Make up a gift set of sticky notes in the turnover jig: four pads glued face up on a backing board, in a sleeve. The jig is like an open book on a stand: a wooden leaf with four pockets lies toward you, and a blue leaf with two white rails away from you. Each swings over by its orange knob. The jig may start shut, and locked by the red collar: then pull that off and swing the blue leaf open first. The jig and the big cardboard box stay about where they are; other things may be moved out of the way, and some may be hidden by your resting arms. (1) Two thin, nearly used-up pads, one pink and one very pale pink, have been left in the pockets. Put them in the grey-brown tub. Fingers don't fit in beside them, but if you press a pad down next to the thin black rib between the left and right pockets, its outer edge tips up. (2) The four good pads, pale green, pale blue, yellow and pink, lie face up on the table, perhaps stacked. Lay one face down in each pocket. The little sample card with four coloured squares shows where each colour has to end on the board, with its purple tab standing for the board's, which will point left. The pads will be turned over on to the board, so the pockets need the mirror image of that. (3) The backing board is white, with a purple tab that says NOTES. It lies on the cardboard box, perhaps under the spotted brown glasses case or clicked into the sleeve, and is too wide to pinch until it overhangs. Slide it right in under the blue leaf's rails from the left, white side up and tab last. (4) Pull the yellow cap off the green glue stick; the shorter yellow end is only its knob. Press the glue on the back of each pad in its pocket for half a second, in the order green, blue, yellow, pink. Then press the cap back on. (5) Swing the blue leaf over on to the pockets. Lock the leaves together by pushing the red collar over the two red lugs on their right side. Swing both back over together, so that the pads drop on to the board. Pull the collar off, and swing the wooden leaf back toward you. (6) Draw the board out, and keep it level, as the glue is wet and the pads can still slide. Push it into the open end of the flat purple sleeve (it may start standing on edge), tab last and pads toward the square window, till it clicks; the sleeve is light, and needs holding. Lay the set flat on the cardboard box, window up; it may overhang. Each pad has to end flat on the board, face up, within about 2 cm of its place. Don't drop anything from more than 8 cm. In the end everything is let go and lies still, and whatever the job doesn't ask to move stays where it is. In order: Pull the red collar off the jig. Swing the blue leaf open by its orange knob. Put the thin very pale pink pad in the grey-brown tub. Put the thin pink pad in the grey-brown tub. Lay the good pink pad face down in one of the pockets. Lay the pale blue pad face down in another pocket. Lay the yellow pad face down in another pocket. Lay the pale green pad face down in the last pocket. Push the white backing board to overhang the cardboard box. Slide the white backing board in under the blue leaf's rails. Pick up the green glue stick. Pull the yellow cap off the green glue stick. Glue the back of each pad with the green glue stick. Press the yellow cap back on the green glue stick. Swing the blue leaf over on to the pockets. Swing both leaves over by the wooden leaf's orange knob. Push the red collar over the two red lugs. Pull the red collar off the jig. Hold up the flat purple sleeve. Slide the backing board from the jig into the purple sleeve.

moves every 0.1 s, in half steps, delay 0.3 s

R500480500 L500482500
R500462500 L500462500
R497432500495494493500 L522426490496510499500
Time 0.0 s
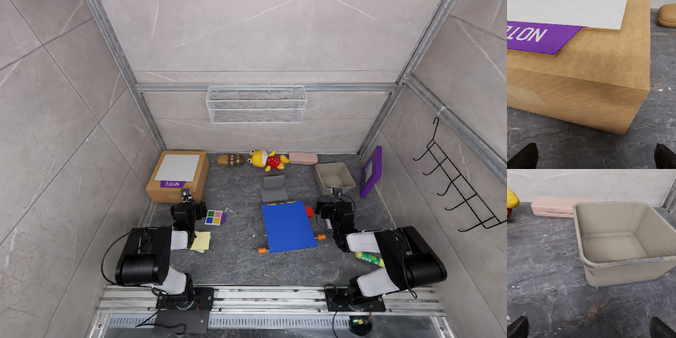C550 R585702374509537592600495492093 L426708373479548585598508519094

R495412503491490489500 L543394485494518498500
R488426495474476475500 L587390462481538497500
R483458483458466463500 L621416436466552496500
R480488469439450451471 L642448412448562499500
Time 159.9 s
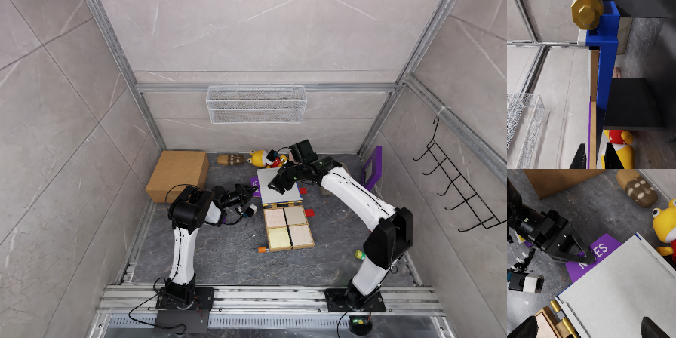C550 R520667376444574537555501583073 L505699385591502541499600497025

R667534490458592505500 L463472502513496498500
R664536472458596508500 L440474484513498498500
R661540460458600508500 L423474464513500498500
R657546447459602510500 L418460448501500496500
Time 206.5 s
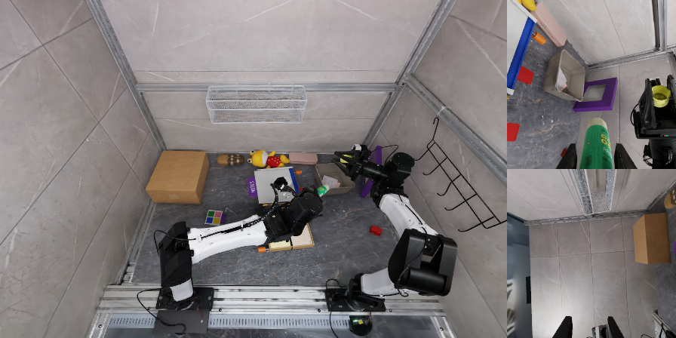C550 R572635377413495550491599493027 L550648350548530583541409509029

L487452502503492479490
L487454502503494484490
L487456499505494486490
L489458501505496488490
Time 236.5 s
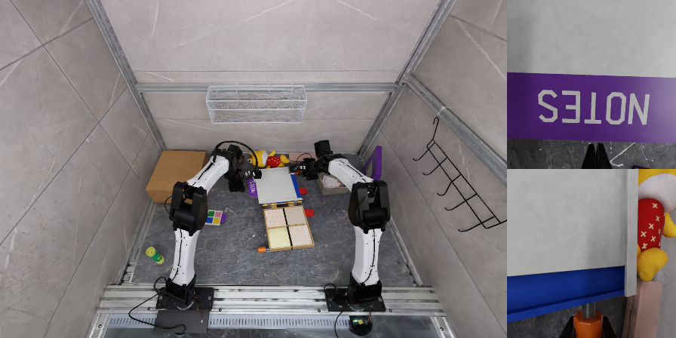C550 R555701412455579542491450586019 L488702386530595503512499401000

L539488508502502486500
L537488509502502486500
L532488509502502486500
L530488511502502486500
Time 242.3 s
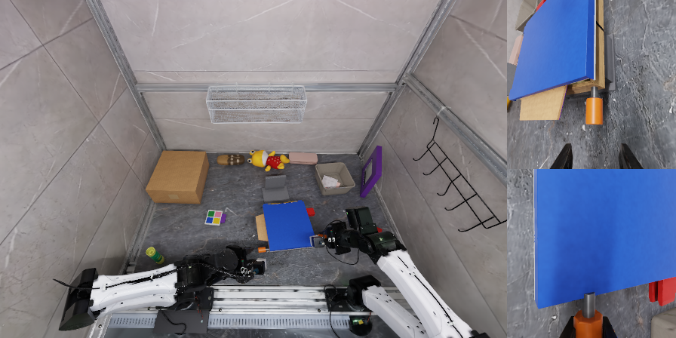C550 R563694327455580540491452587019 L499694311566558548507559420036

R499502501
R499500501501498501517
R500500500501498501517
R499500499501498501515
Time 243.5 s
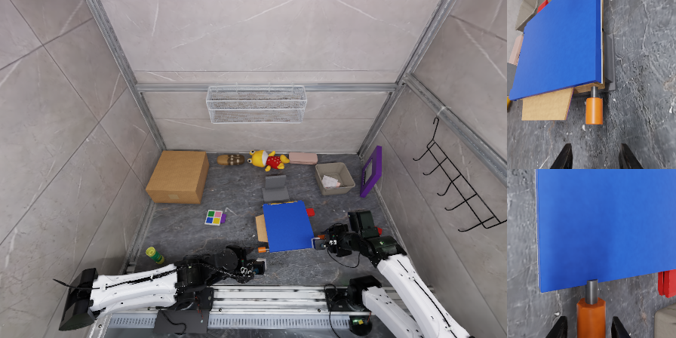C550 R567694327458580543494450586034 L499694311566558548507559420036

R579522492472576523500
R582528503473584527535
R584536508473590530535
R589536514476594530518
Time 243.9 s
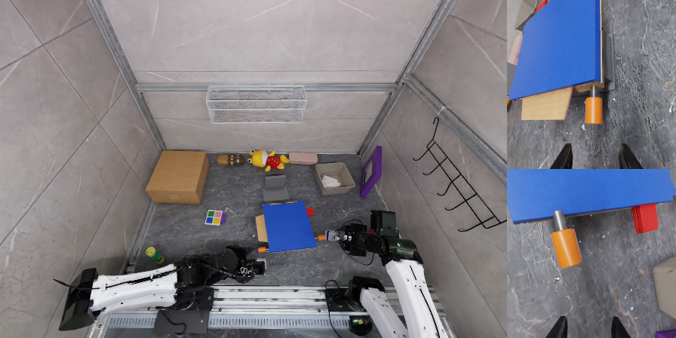C550 R580690326468580551520453586034 L498694311566558548507559420036

R593532521482598527500
R598528525487602526500
R601528525492604525500
R605528526494606524500
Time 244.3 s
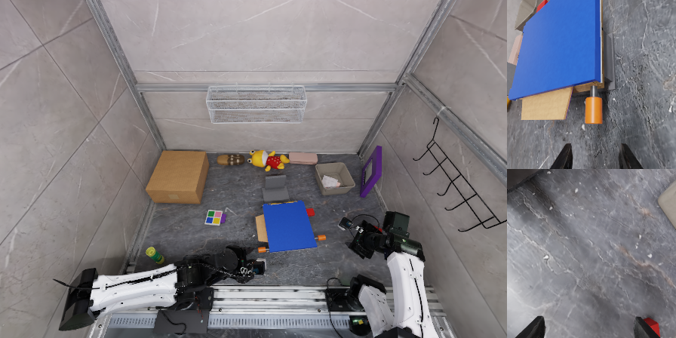C550 R593695327480584551559468574069 L498694311566558548507559420036

R608526529497608521500
R610524530500610521500
R612522530504610520500
R611518529508608515500
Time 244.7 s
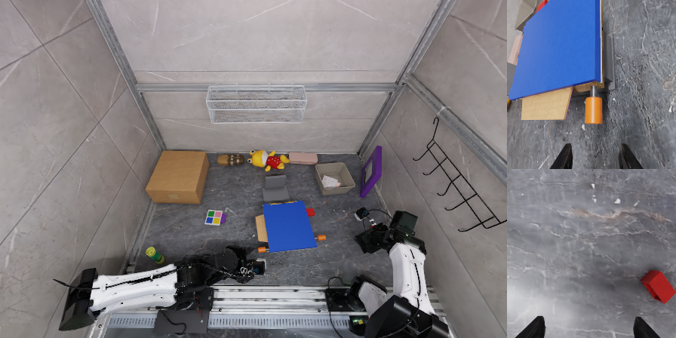C550 R607701330496586550591483537069 L498694311566558548507559420036

R611512529511604512500
R588500527512582508500
R572488524511562502500
R549476520513538498500
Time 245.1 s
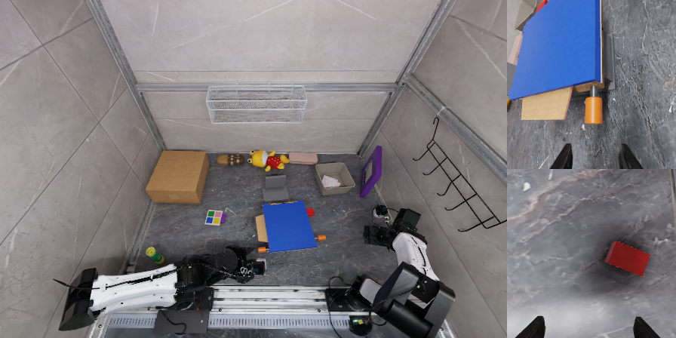C550 R622709334511590543599495486069 L498694311566558548507559420036

R535476515510522495500
R523480510508512497500
R519482509505508497500
R516482509505506497500
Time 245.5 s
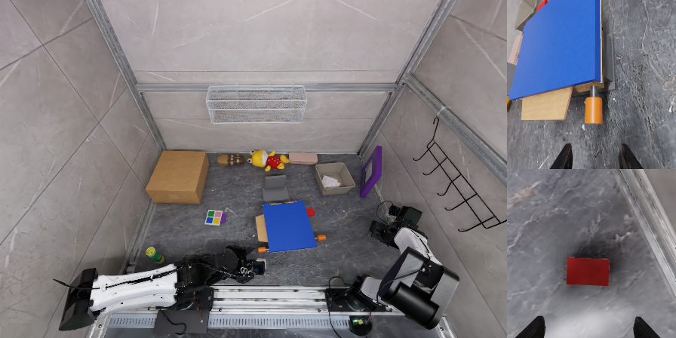C550 R631712336521590539588500453069 L498694311566558548507559420036

R515482508504504496500
R513484506
R509490505
R504494501
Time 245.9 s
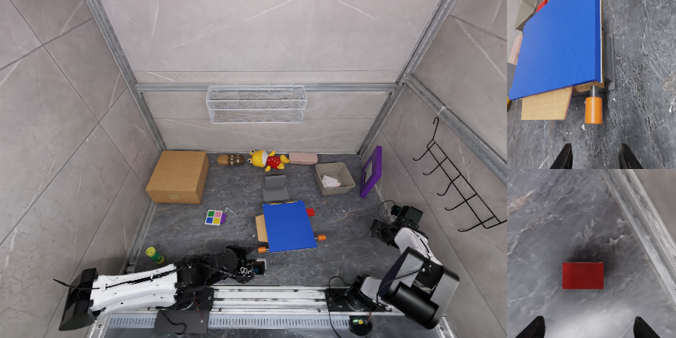C550 R632711336523589540586500450069 L498694311566558548507559420036

hold
hold
hold
R500506506 L507506507
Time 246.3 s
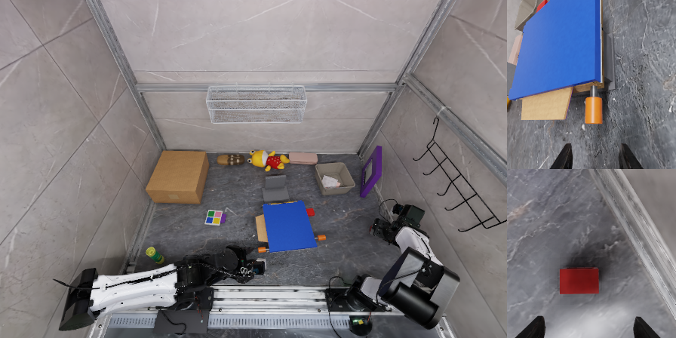C550 R634709337525588540586500449069 L498694311566558548507559420036

R501516511 L515512513
R500538524 L531524525
R501562533499498501500 L546532535
R498572536 L552528535501504493500
R496572531 L556512531503504487500
R499550523 L547490520505506483500
R498534514 L542474513506504481500
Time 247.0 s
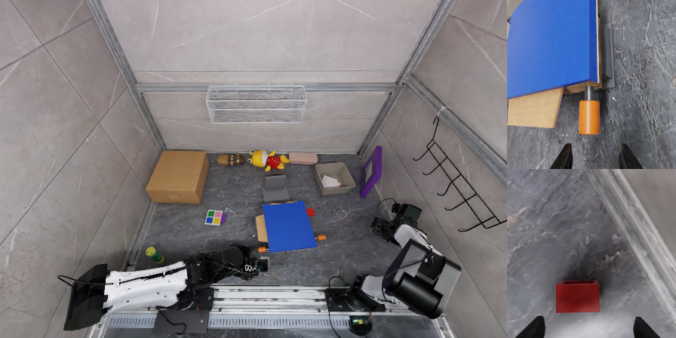C550 R635713340525588541586499448069 L500699314563561549506559419036

R495520506 L534470504505506483500
R490518499 L527476503502506486500
R486520495 L517482502501504490500
R483522493496496504500 L516486500501504493500
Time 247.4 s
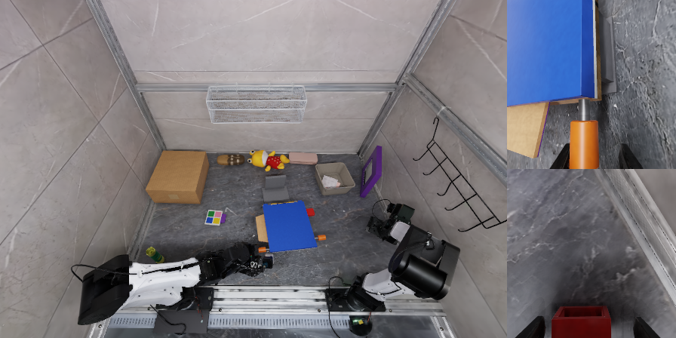C550 R636720344525588541586500449069 L504705318561562549505559419036

R482524490493496505460 L513488501501502493464
R482524490493496505460 L511488502501502493464
R484520491495498503460 L510496495498504496484
R485518490495498503460 L510494498500504497483
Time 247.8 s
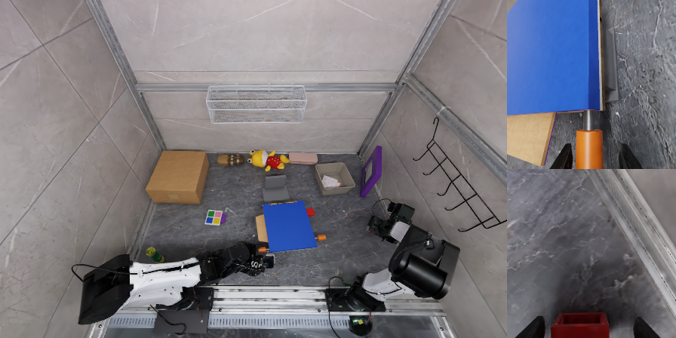C550 R637720346526587543586500448060 L506703318564559549506559420027

R487506488493498505460 L511494496500504497483
R486494485492498506460 L511494496
R477470487489490506490 L511494496
R470448489488480505490 L510494498
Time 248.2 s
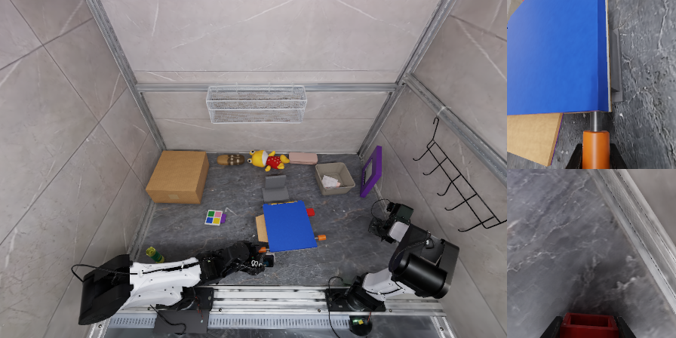C550 R637720346527586543586499449041 L506703319564559549507560420018

R446438500485452502490 L510494498
R430434513484428500490 L510494498
R409446515482406500490 L510494498
R397454510480396501490 L510494498
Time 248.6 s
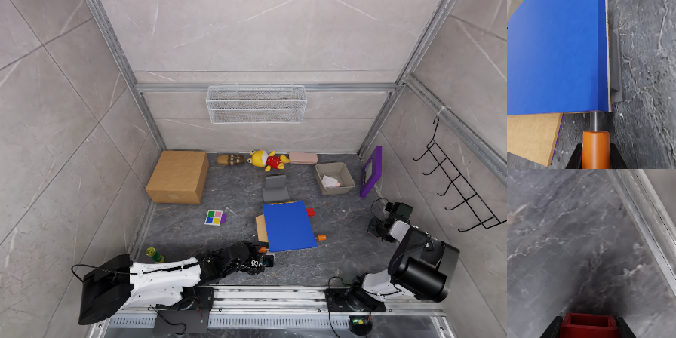C550 R634718344523589540588498453041 L506703319564559549507560420018

R394456508482392503490 L510494498
R394452508486388504490 L510494498
R394454508488388505490 L510494498
R391460505488386508490 L510494498
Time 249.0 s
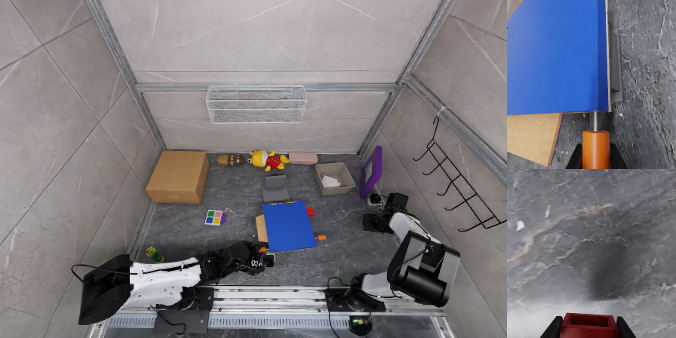C550 R624712348509592538599495488041 L506703319564559549507560420018

R390460501491386510490 L510494498
R388458500494386513490 L510494498
R388454497498388517490 L510494498
R388452497500388518490 L510494498
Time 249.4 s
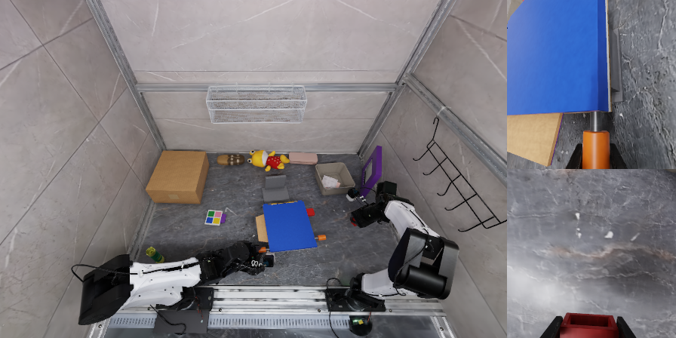C550 R607706352488595529588496548041 L506703319564559549507560420018

R386450496501388523490 L510494498
R388450494503388524490 L508496499
R393458488503402527490 L508494499
R400464483503414527490 L510494498
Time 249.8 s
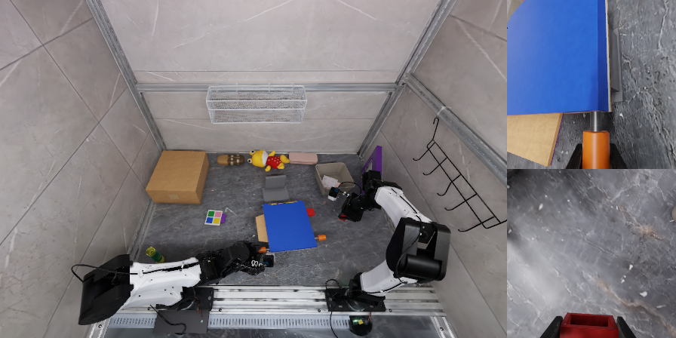C550 R591701356471594517549499587041 L506703319564559549507560420018

R416480477500442521490 L508496497
R429490477498464517490 L510494498
R452492479497482513490 L508494499
R468494482495492512490 L510494498
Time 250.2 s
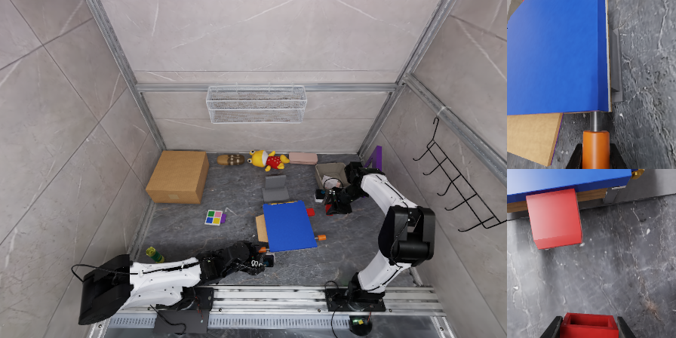C550 R576698358459591502502499600041 L506703319564559549507560420018

R482494484495498512490 L510494498
R488492487495498509490 L510494498
R489490488495498509490 L508494499
R489488488495498509490 L510494498
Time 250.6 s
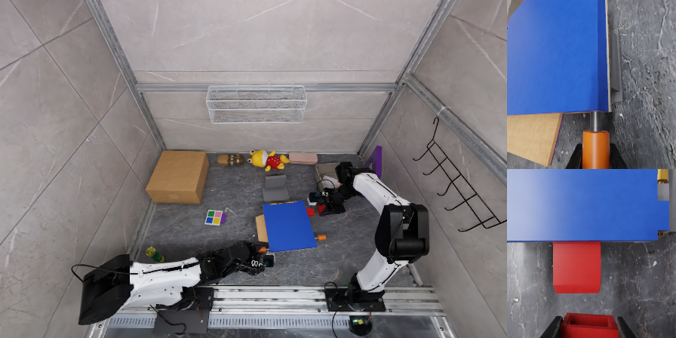C550 R570698356457590498491498600041 L506703319564559549507560420018

R489488488495498509490 L510494498
R489488488495498509490 L508494497
R491490489496500507490 L510496498
R495492490496500504490 L510494498
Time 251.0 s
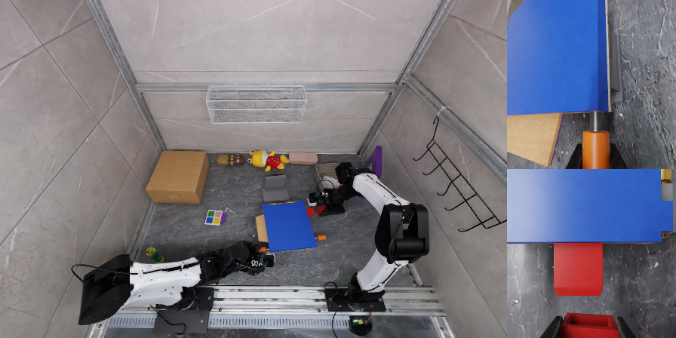C550 R569699356457590498491498600041 L506703319564559549507560420018

R497492495 L508494499
R498494496 L508494499
R500494500 L510494498
R500496503 L508496497
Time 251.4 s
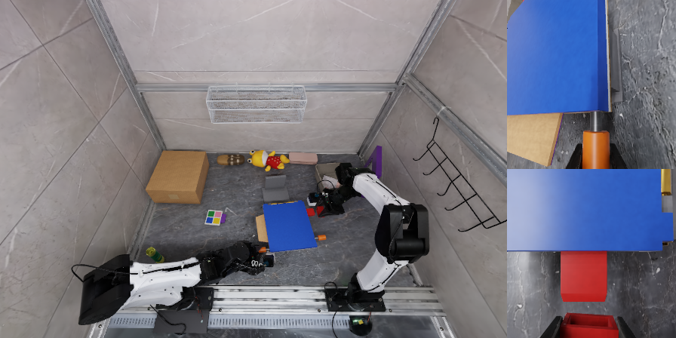C550 R568698355454588496491500600041 L506703319564559549507560420018

R502496504 L510494498
R502496504 L510494498
R502496504 L510494498
L508494499
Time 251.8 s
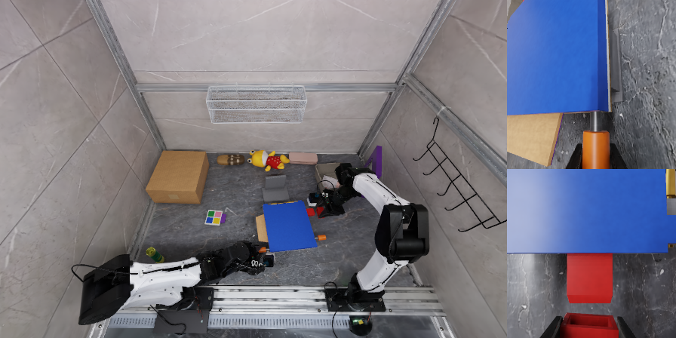C550 R568698354453588495491501600041 L506703319564559549507560420018

L508496499
L510494498
L508494497
R500500500 L508496497
R499500499 L508496499
R491500498501500501490 L508494499
R487498497 L508494499
R484498497 L508494497
R484498497500500503490 L508494497
R490498499 L508496497
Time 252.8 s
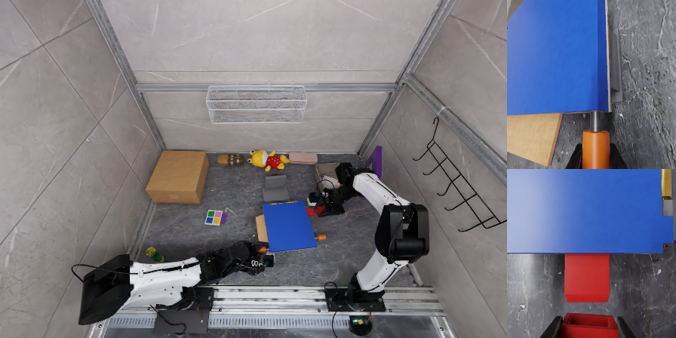C550 R568697355453588495490500600041 L506703319564559549507560420018

R493500499 L508494497
R494500500 L510494498
R494500500 L508494499
R493500499 L508494499
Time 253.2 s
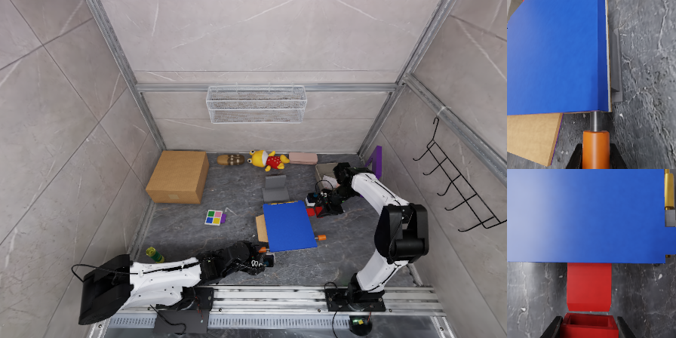C550 R566697354453588495489500599041 L506703319564559549507560420018

R491500498 L508494499
R487500497 L508496497
R484500497 L508494497
R483502495 L508494497
R483502495 L508494499
R480502496 L508494499
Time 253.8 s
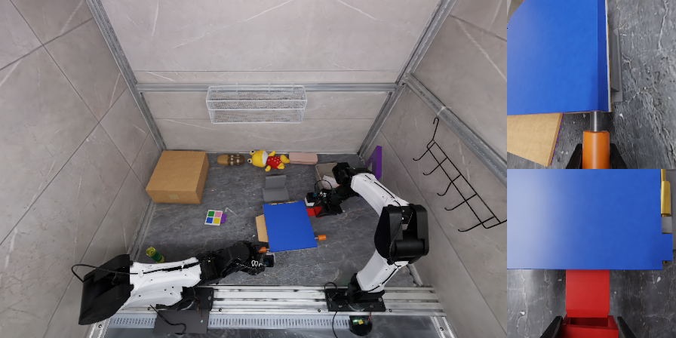C550 R565697355452588495490500599041 L506703319564559549507560420018

R474502496 L508494497
R466502494 L508494497
R457502494 L508496497
R450502493499496507490 L508494499
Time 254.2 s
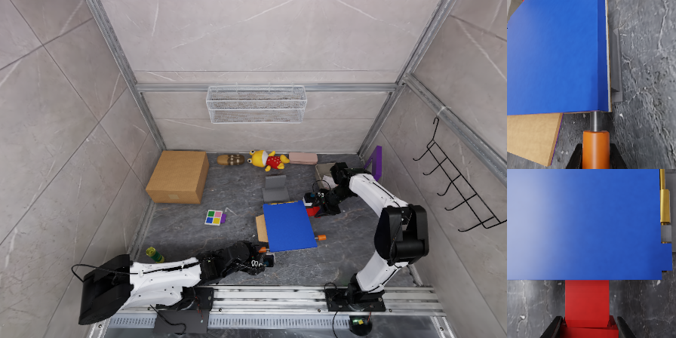C550 R564697354454588496491500600041 L506703319564559549507560420018

R441502491498496511490 L508494499
R439502491497496516490 L508494499
R437500490497494519490 L508494497
R437500490494494522490 L510494495
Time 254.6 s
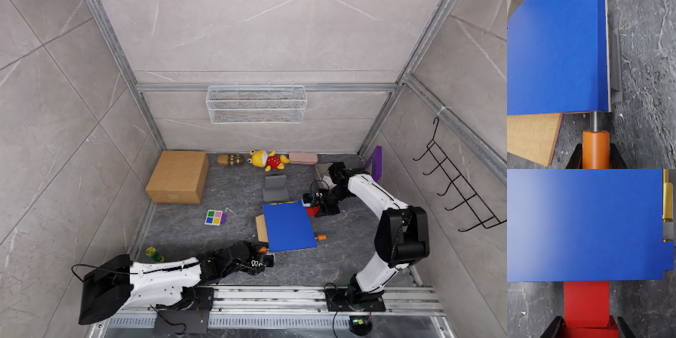C550 R564697354459591497492499600041 L506703319564559549507560420018

R437500490496492523490 L508494497
R441498488496492523490 L508496499
R446498489494492524490 L508494499
R446498489494492524490 L508494497
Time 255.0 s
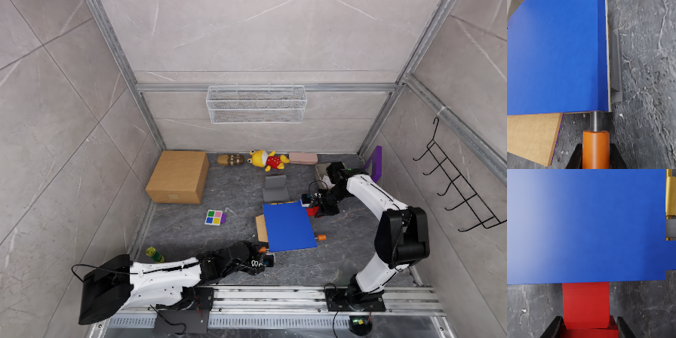C550 R564697354462593498493499600041 L506703319564559549507560420018

R446498489494492524490 L508494497
R446498489496492526490 L510494498
R444498491497492524490 L508496499
R446498492497492524490 L508494499
R448496492497492524490 L508494499
R447496490496492523490 L508494497
R447496490494492524490 L508494497
R447496490496492523490 L508494497
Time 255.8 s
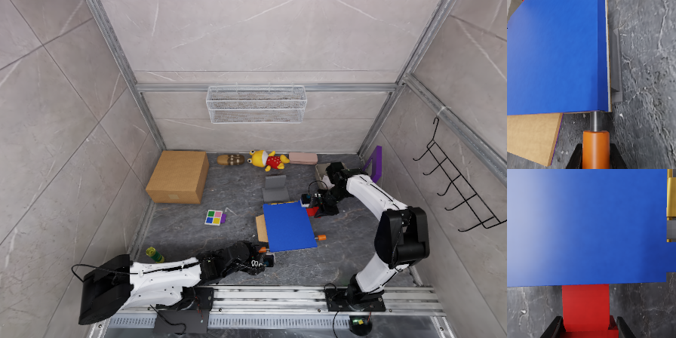C550 R564698354462592498493499600041 L506703319564559549507560420018

R447496493497492524490 L510494498
R447496493497492524490 L508496497
R447496493497492524490 L510494498
R448496492497492524490 L508494499
R447496490496492523490 L508496499
R447496490496492523490 L508494499
R500500500500500500490 L508494497
L508494497
L508494497
L508496499
R500500500499498504490 L508494499
R503500500499498507490 L508494499
R510500501498494514490 L508494497
R516500500497492521490 L508494497
R517500499497492521490 L508494497
R514506496495492517490 L508494499
R507508495494492510490 L508494499
R504510496493494505490 L507494498
R505510497493496502490 L508494497
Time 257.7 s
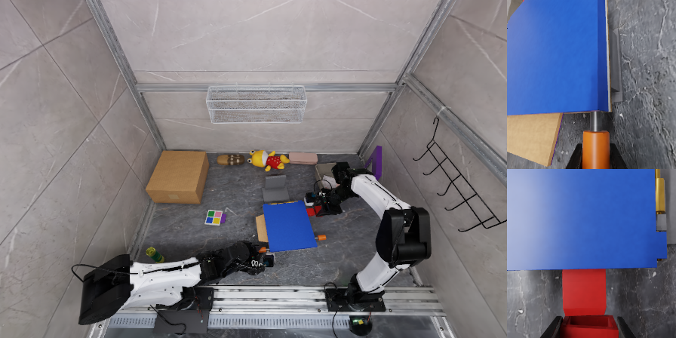C550 R565696355455589499492497600040 L506703319564559549507560420018

R507508498 L508496497
R507508498 L508494497
R507506498 L507496498
R506504500 L508494499
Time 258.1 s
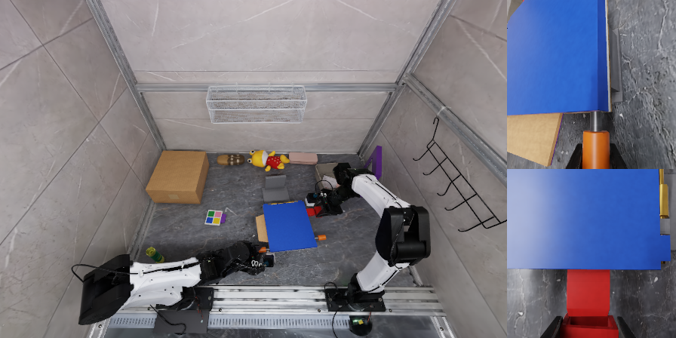C550 R565697355452587497489498599040 L506703319564559549507560420018

L508494499
L507496498
L508496497
L508494497
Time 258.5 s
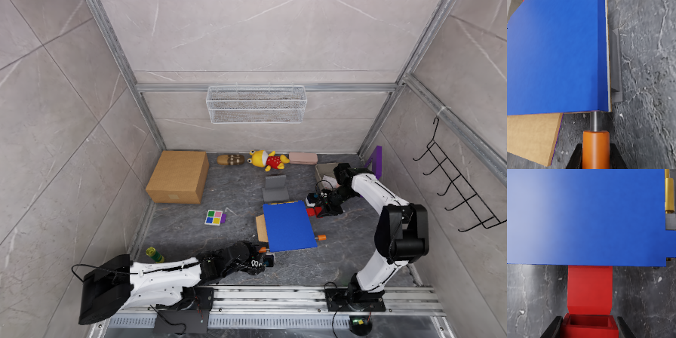C550 R566697354451587495489500599040 L506703319564559549507560420018

L507494498
L508494499
R497500500 L507496498
R494500500501502499490 L508494497
R493500499 L507494498
R492500501 L508494499
R496502502 L507496498
R496500502 L508494497
R494500500 L507494498
R492502501 L507494498
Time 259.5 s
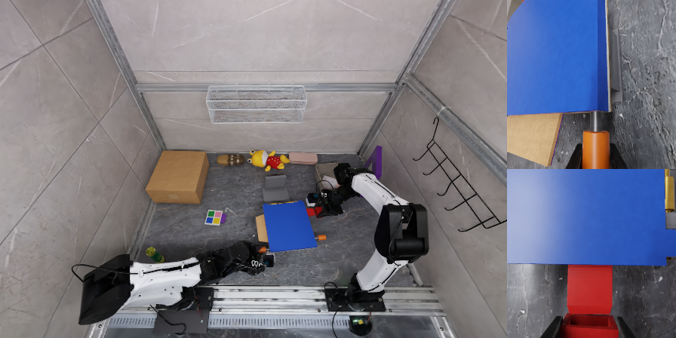C550 R566698354451587494489500599040 L506703319564559549507560420018

R487502499 L507496498
R484500497 L507494498
R483500495 L507494498
R481500494 L507494498
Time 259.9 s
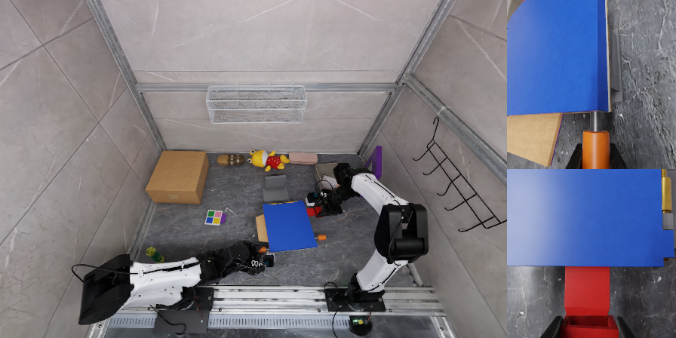C550 R565698355451587495490500599040 L506703319564559549507560420018

R478500494 L508496497
R474500493 L507496498
R466500494 L507494498
R457500491 L507494498
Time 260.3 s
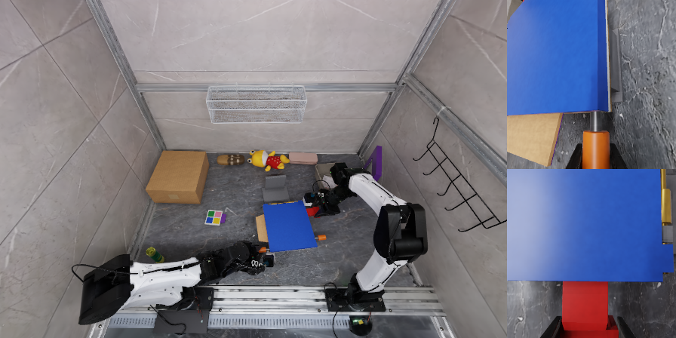C550 R563698355452588495490500599040 L506703319564559549507560420018

R448500492500498506490 L508494497
R441500491499498510490 L508496497
R440500489498496514490 L507494498
R437500487498494517490 L508494499
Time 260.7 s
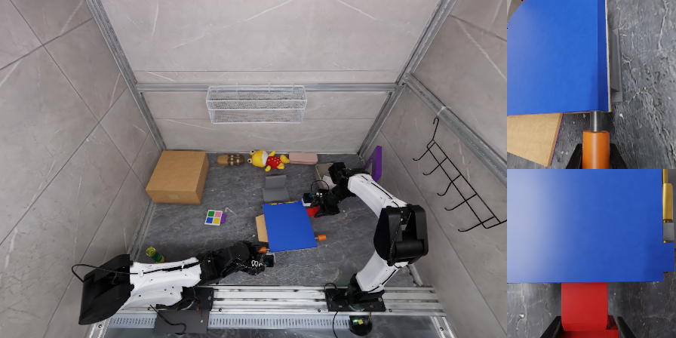C550 R563698355457590496492500600040 L506703319564559549507560420018

R437500487498494520490 L507496498
R437500487497492521490 L508496497
R441500488497492521490 L508496497
R447500488497492524490 L507494498
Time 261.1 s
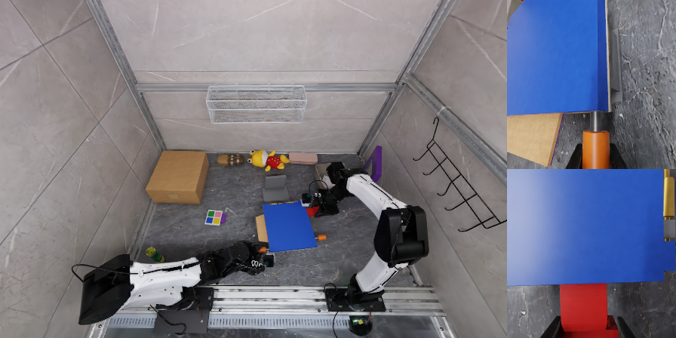C550 R564698355461592497494500600040 L506703319564559549507560420018

R447500488497492524490 L507494498
R447500488497492524490 L508494499
R447500488496492523490 L507496498
R447500488496490523490 L507494498
R447500488497490524490 L507496498
R447500488497492524490 L507496498
R447500488497492524490 L507496498
R447500488496492523490 L508494497
R447500488497490524490 L508494497
R447500488497492524490 L508496497
R447500488497490524490 L507496498
R447500488496490523490 L507494498
R447500488496490523490 L507494498
R447500488497492524490 L507494498
R446500489497492524490 L507496498
R500500500500500500490 L507496498
L507494498
L507494498
R497500503 L508494497
R500500503502498504490 L508496497
R503500503501496508490 L508494497
R510500501500494516490 L507494498
R514502499500490521490 L507496498
R514502499500492518490 L508494499
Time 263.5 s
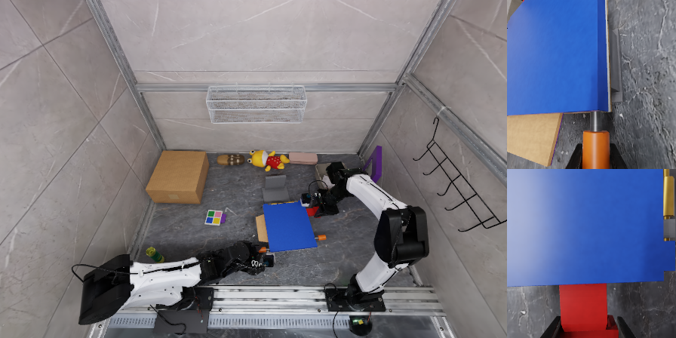C550 R564698355461592498494500600040 L506703319564559549507560420018

R508502494499492513490 L507494498
R498502490498492509490 L507494498
R498502490496494504490 L507494498
R501504490495496503490 L507494498
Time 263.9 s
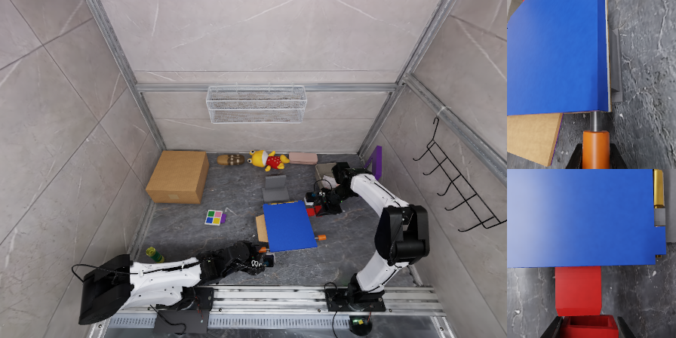C550 R566698356455589498492498600040 L506703319564559549507560420018

R502504491 L507494498
R502502494 L508496497
R501500496 L508496497
L508494497
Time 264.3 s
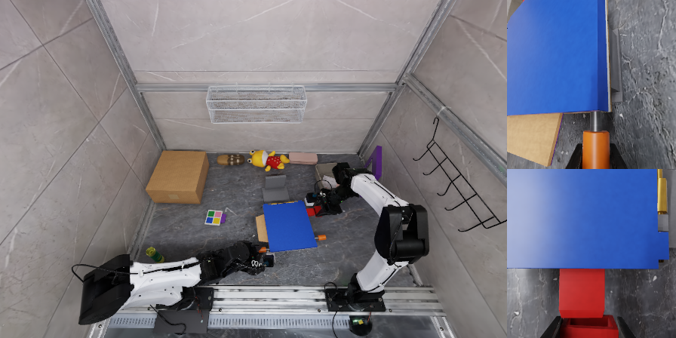C550 R565698355453588497489498599040 L506703319564559549507560420018

L507494498
L507496498
L507494498
L507494498
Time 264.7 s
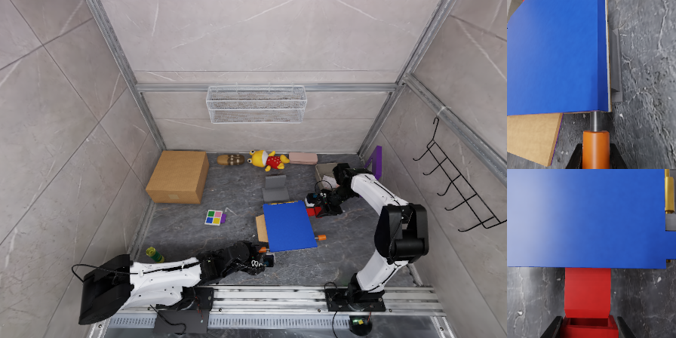C550 R566698355452588495489499599040 L506703319564559549507560420018

L507494498
L507496498
R499498501 L507494498
R497498500 L507496498
L507494498
L507494498
R494498500 L507494498
R493498499 L507496498
R487498499 L507494498
R484498500 L507496498
R479498500 L507494498
R479498500 L507496498
R475498502 L507494498
R475498502 L507494498
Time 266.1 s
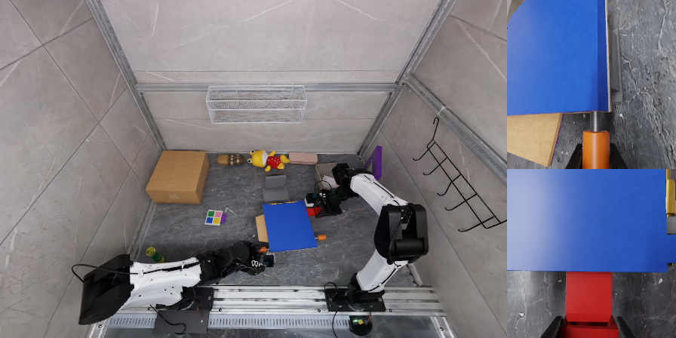C550 R565698354452588495489500599040 L506703319564559549507560420018

R465498501 L507494498
R457496500504500504490 L507494498
R449494497505500507490 L507494498
R442492496506498511490 L507494498
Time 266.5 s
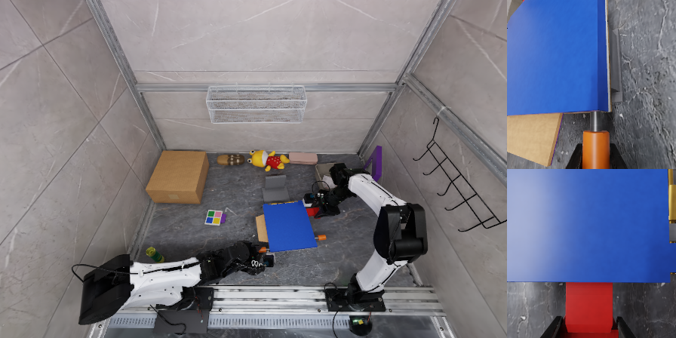C550 R563698354454589494490502600040 L506703319564559549507560420018

R439490497507498514490 L507496498
R437490495504496517490 L507494498
R437490492501494520490 L507496498
R437490492503494521490 L507496498
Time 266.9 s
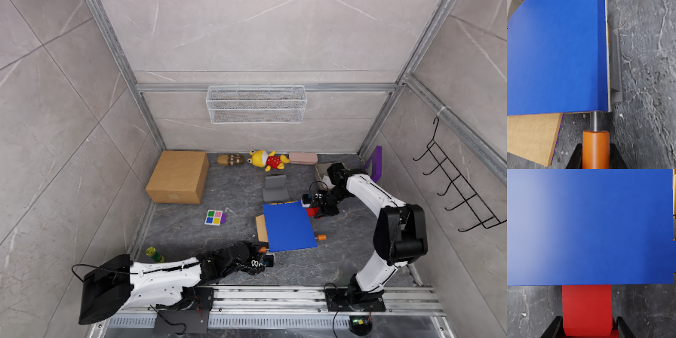C550 R564699354459591496493502600040 L506703319564559549507560420018

R442490494501492523490 L507494498
R446490495503492524490 L507494498
R446490495503492524490 L507494498
R446490495503492524490 L507494498
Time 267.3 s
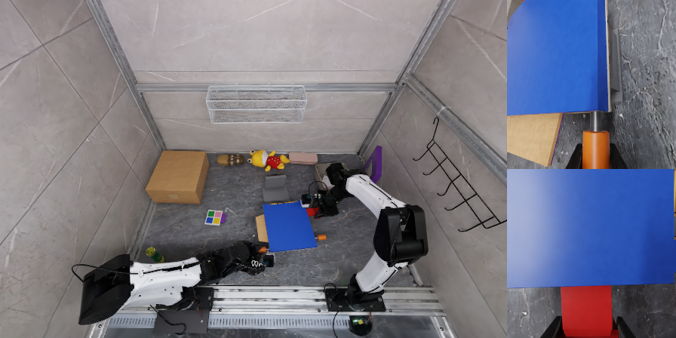C550 R564699354461592496494502600040 L506703319564559549507560420018

R446490495503492524490 L507494498
R446490495503492524490 L507496498
R446490495503492524490 L507494498
R446488495503492524490 L507494498
R449486495501492523490 L507496498
R467482501503498518490 L507496498
R479482503502500515490 L507494498
R483482501502500513490 L507494498
